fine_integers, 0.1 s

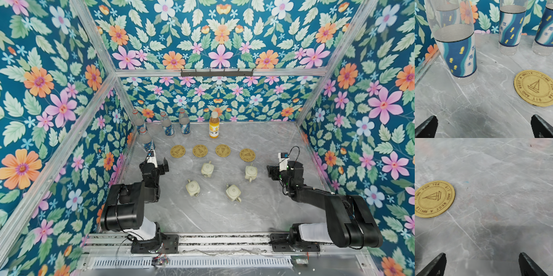R 346 -294 68, 81 7 -58, 4 -100 -7, 73. L 377 355 97, 92 17 -35, 17 -98 -4, 93. Camera -107 71 888, 63 0 -78, -1 -100 -1
34607,-29392,6839,-27298,-23,-13982,7304,37692,35494,9704,-24732,-1794,-17121,9280

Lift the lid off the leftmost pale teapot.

34287,-24628,10779,-27894,-3028,-12703,7212,40877,38828,17693,-23482,-2361,-18546,9280
